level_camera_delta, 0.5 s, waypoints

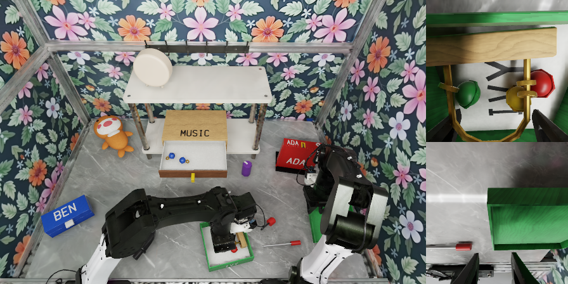R 361 802 369, 1 97 -23, 100 0 2, 37. L 32 851 290, 1 100 -3, 20 -3 -98, 82. Camera 883, 1 76 65, 100 -1 0

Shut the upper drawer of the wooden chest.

R500500500500500500501 L493474498499500503501
